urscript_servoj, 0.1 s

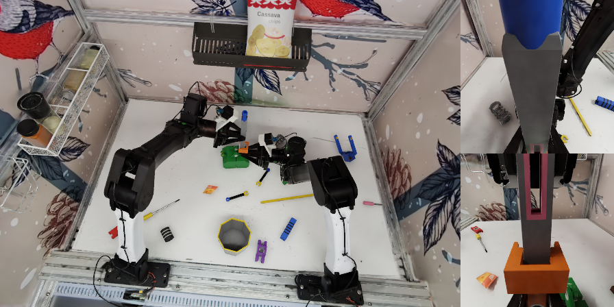R joints 17 136 71 70 -73 5, 424 -11 116, 2 100 1, 100 -2 -2, 16. L joints -17 117 89 -8 68 33, 426 6 218, 1 -97 -25, -100 -2 1, 18. Camera -92 14 935, 53 3 -85, 8 -100 1
servoj([0.3031, 2.3757, 1.2320, 1.2238, -1.2671, 0.0876]) # right
rq_move(210) # right
servoj([-0.2999, 2.0336, 1.5501, -0.1316, 1.1799, 0.5752]) # left
rq_move(204) # left

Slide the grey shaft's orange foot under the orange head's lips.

servoj([0.3045, 2.3818, 1.2452, 1.2262, -1.2785, 0.0862]) # right
rq_move(255) # right
servoj([-0.3206, 2.0534, 1.5822, -0.1399, 1.1690, 0.5644]) # left
rq_move(255) # left
